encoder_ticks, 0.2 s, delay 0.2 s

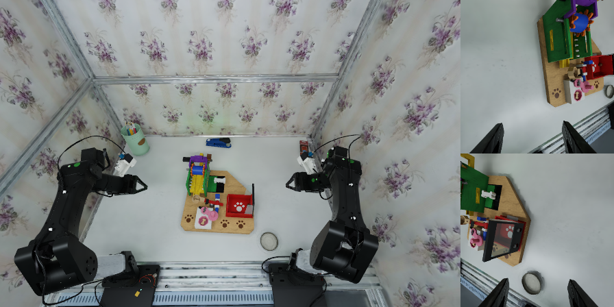R joints -22 80 72 -73 -33 -25, 272 -315 212, 33 45 -83, 17 -89 -42, 59. L joints 16 76 69 -71 32 18, 266 289 212, 33 -45 -83, -17 -89 42, 59. Camera -127 -60 887, 64 -1 -77, -1 -100 0
1798,2958,2869,1213,1673,1769,59,2229,2910,2838,1238,2407,2247,59

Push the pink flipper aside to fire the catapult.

done
